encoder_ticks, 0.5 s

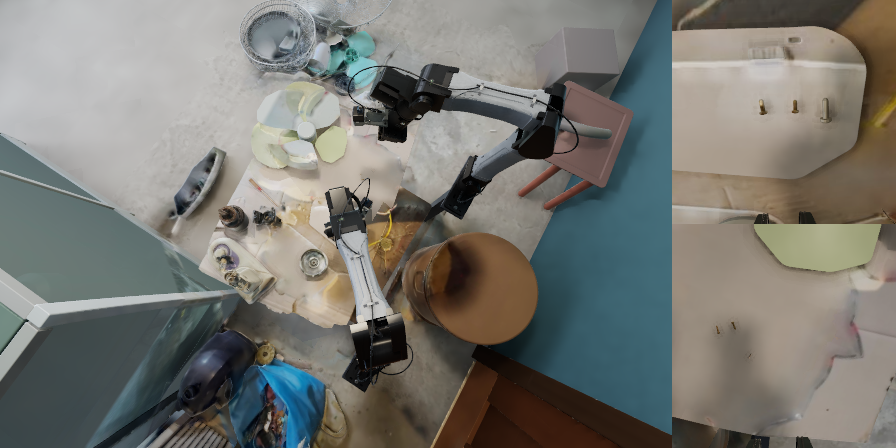R joints 11 87 79 -67 -5 -15, 310 -233 175, 24 13 -96, 45 -89 -1, 17. L joints -45 108 85 -65 2 47, 252 56 85, 0 -4 -100, -100 3 0, 16. Camera 212 169 974, 9 -14 -99, -85 -53 0
2177,3033,2948,1285,1995,1883,17,1541,3274,3009,1310,2065,2587,16

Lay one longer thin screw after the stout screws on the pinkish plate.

2297,3258,2960,1368,2041,1789,16,1711,3022,2851,1233,2048,2754,16
